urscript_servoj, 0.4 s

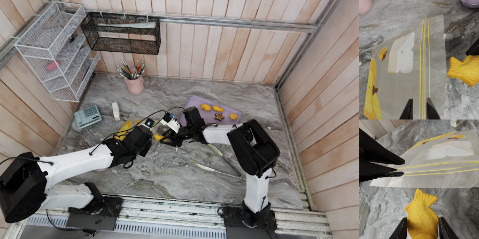R joints 37 114 61 8 -46 -12, 294 66 71, -4 87 -49, 92 -16 -36, 38. L joints -43 72 35 -17 -26 -7, 272 155 92, 68 -3 -73, -35 -89 -29, 15. Camera -113 -22 842, 56 2 -83, 7 -100 2
servoj([0.6430, 1.9968, 1.0684, 0.1396, -0.7999, -0.2119]) # right
rq_move(152) # right
servoj([-0.7479, 1.2585, 0.6079, -0.3015, -0.4580, -0.1258]) # left
rq_move(213) # left

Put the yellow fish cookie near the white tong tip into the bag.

servoj([0.6309, 1.9863, 1.0775, 0.1660, -0.7805, -0.1987]) # right
rq_move(157) # right
servoj([-0.7476, 1.2587, 0.6029, -0.2599, -0.5087, -0.1027]) # left
rq_move(254) # left
